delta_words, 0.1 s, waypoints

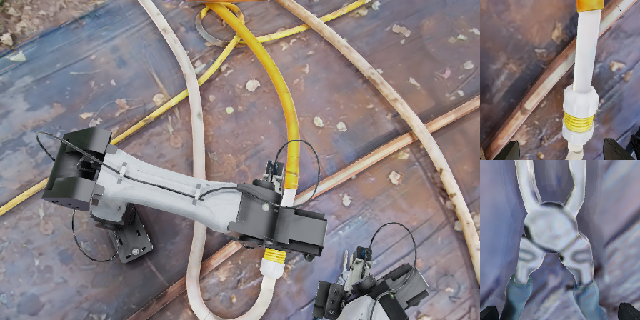R 209 986 -17, -2 100 -2, 96 1 -26, 89. L 46 872 128, 10 99 12, 97 -8 -22, 64. Camera 1003, 0 96 29, 100 0 0

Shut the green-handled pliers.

R left 1 up 1 away 2 tipright 1 open 1 L right 7 up 18 near 11 tipnear 3 cw 1 tipright 4 open 1
